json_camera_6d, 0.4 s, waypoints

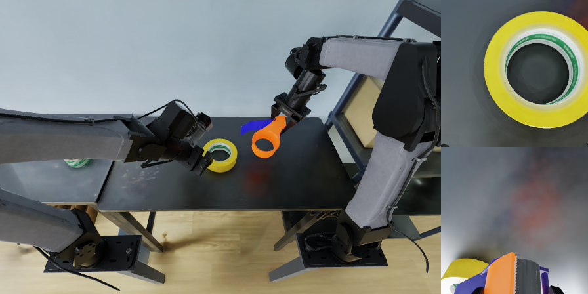R 192 -71 634, -28 65 71, 70 64 -31, 45. L -69 22 595, 36 14 92, 78 49 -38, 91. Camera 551, 2 -62 -78
{"right": {"position": [0.192, -0.071, 0.634], "rotation": [0.655, -0.408, 0.636, 0.703, 0.639, -0.313], "gripper": 0.045}, "left": {"position": [-0.069, 0.022, 0.595], "rotation": [0.506, -0.860, -0.069, 0.783, 0.492, -0.381], "gripper": 0.091}}

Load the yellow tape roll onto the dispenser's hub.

{"right": {"position": [0.128, -0.083, 0.646], "rotation": [0.674, -0.391, 0.627, 0.681, 0.657, -0.323], "gripper": 0.000}, "left": {"position": [-0.071, 0.018, 0.556], "rotation": [0.425, -0.836, -0.347, 0.742, 0.541, -0.395], "gripper": 0.092}}
